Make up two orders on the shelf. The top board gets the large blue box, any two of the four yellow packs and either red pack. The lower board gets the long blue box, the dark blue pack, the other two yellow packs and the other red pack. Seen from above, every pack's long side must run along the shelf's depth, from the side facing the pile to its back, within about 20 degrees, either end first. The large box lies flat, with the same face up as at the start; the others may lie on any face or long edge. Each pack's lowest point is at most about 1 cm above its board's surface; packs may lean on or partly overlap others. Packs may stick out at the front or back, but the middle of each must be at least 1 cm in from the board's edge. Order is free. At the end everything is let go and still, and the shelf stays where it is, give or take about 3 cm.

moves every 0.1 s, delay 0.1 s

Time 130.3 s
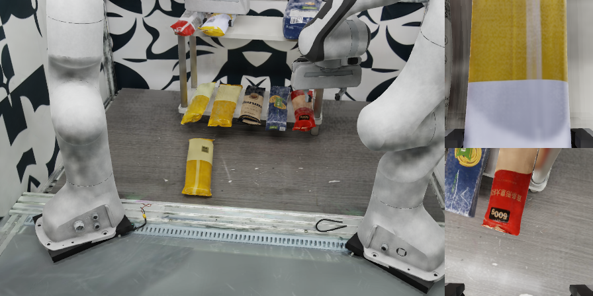C533 R567656561500600499599500512077e592536469 L488617615503599511598499479073e432542505

L500506501500501500505
L500505500500500500505
hold
L500491497
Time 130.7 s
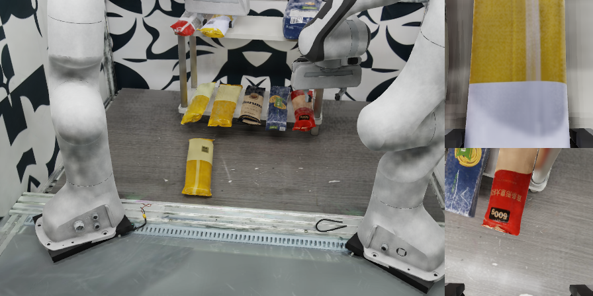C533 R567656561500600499599500512077e592536469 L488618616503599511598499478075e432542505

L499481496
L496474480
L492475465499498502500
L489491446499497504500
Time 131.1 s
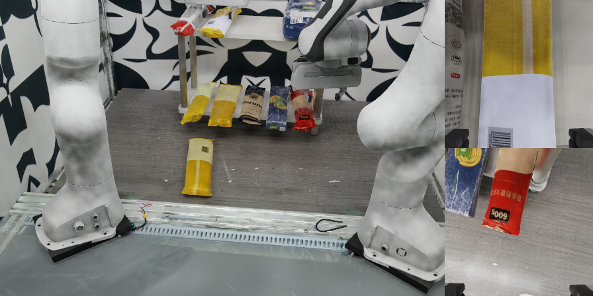C533 R567656561500600499599500512077e592536469 L487609611503599511598499479075e426540502

L487504438500497505500
L487516434500497504500
L487517436500497504500
L488526442499497504500
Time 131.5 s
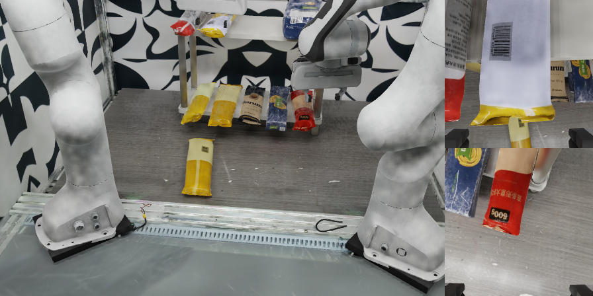C533 R567656561500600499599500512077e592536469 L483609586498599510598504483075e406537493

L490535445499496505500
L493547453500496505500
L494552459500497504500
L495558467500497504484
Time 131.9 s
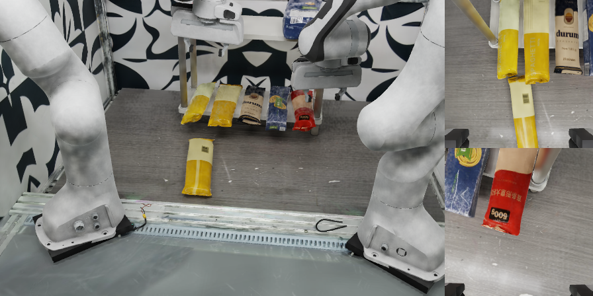C533 R567656561500600499599500512077e592536469 L480624565491599508599510488075e396537488

L496560472500497504484
L499562476500497504493
L499562475500497504508
L498562475500497504500
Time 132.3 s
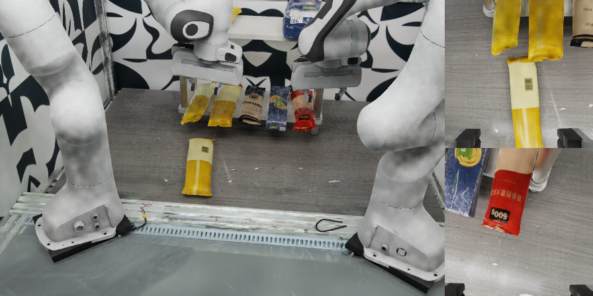C533 R567656561500600499599500512077e592536469 L479649553485599507598516493058e404536489

L498561475500497503500
L499561475499497503520
L499561475499497504520
L499555477499498504510
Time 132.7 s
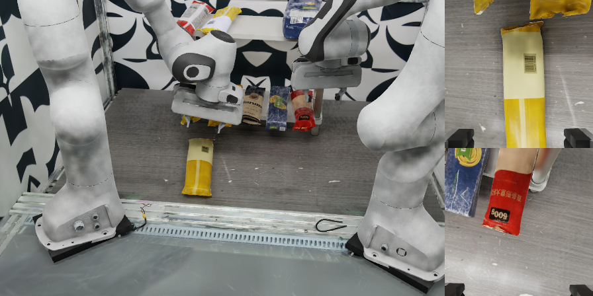C533 R567656561500600499599500512077e592536469 L478674543480598506598521497073e423538495

L500549479500498503500
L499537483
L498531486499498502500
L498522490
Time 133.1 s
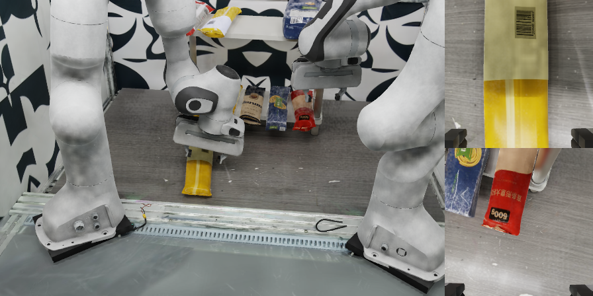C533 R567656561500600499599500512077e592536469 L478693535476597505597524499078e443544499

L499518493
L499509496
L497504498
L498500499
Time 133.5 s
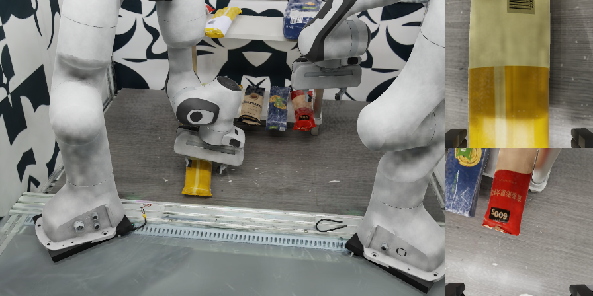C533 R567656561500600499599500512077e592536469 L478699533475597504597525500078e450547500

L497500499
L497500498
L497500498
L498500499
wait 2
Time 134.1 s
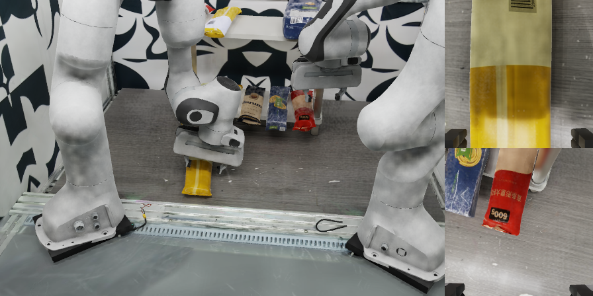C533 R567656561500600499599500512077e592536469 L478699533475597504597525500078e450547500

L498502497
L497503495500500501500
L497504495
L498505497500501501500
L497507498
